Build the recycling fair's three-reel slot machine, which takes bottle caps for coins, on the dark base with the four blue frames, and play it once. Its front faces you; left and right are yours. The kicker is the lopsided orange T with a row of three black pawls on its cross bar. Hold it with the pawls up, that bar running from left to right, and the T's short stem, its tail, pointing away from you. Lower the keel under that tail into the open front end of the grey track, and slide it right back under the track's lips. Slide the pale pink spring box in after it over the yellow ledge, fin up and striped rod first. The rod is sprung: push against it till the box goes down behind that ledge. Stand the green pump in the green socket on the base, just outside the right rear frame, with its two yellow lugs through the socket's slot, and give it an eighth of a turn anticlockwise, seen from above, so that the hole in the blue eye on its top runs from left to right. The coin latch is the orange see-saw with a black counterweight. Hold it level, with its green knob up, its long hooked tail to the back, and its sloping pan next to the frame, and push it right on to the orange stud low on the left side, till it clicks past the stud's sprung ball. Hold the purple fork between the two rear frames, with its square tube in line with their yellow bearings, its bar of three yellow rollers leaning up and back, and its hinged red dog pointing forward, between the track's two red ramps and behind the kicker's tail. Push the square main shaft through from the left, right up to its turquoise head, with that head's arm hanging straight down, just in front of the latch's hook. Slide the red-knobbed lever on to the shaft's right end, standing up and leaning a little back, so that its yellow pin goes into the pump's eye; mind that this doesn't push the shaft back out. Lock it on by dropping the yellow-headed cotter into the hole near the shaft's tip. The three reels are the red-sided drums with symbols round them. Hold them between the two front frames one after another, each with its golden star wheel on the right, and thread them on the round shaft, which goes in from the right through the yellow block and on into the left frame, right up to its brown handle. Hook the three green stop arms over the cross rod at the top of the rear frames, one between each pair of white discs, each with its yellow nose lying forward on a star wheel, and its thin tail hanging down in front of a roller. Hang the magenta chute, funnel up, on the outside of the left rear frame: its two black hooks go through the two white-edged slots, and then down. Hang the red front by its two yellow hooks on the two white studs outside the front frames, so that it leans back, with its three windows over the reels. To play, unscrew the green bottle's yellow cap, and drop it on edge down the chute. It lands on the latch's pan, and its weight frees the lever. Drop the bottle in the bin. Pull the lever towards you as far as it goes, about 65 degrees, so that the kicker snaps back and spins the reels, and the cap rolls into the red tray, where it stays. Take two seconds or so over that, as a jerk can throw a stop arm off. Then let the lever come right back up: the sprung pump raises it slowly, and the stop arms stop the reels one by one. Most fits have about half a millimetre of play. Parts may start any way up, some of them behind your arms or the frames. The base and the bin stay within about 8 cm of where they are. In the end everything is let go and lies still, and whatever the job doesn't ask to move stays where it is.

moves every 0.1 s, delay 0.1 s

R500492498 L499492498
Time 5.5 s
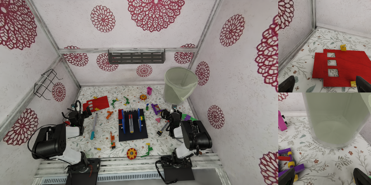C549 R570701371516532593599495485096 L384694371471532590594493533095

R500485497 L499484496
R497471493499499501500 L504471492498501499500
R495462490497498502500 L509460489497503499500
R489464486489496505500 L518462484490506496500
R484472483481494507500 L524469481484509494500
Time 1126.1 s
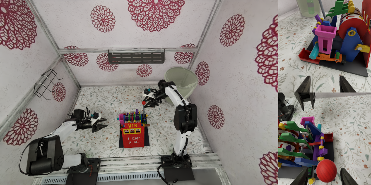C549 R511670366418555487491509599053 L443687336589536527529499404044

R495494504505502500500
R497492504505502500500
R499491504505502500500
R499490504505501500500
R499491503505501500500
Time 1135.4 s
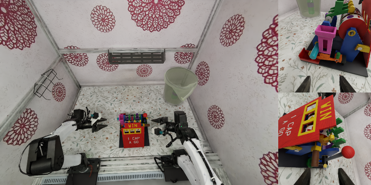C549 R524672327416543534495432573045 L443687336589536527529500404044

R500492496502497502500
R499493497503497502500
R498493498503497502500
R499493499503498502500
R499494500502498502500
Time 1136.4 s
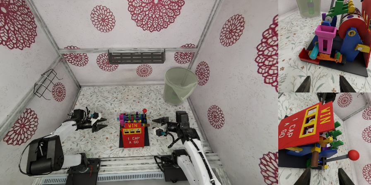C549 R525669326415541532494430571045 L443687336589536527529500404044

hold
hold
hold
hold
hold
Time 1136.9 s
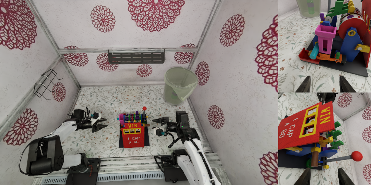C549 R525670326415541532494430571045 L443687336589536527529500404044

hold
hold
hold
hold
hold
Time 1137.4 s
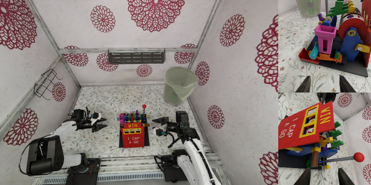C549 R525670326415541532494430571045 L443687336589536527529500404044

hold
hold
hold
hold
hold
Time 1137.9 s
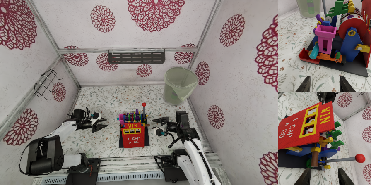C549 R525670326415541532494430571045 L443687336589536527529500404044

hold
hold
hold
hold
hold
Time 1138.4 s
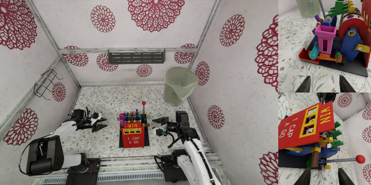C549 R525670326415541532494430571045 L443687336589536527529500404044

hold
hold
hold
R513493501500500499525
R525485501500500499525
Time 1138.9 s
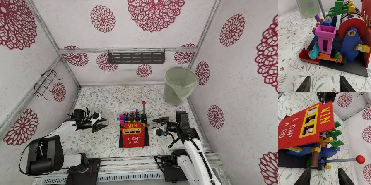C549 R526669326415541533494430571057 L443687336589536527529500404044

R521486498500499500513
R505493489500495502500
R493501482498492503500
R493501485498494503500
R494501489498495503500
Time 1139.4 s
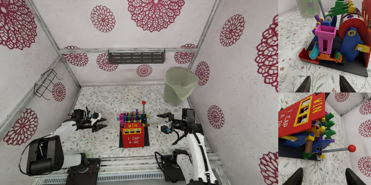C549 R532666329417542536495429570070 L443687336589536527529500404044

R494500491498496503500
R496500493499497502500
R497500495
R498500497
R499501499
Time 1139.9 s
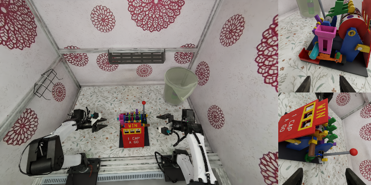C549 R531666326415541533494430571070 L443687336589536527529500404044

hold
hold
hold
hold
hold
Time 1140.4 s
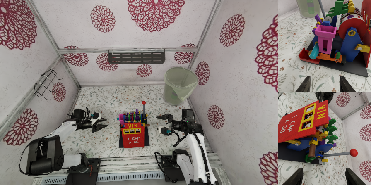C549 R531666326415541533494430571070 L443687336589536527529500404044

hold
hold
hold
hold
hold
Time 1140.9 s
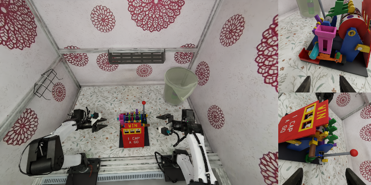C549 R531666326415541533494430571070 L443687336589536527529500404044

hold
hold
hold
hold
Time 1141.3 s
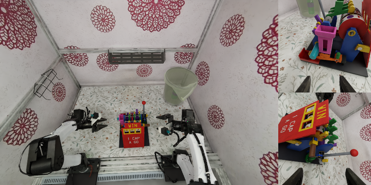C549 R531666326415541533494430571070 L443687336589536527529500404044

hold
hold
hold
hold
hold
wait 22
done
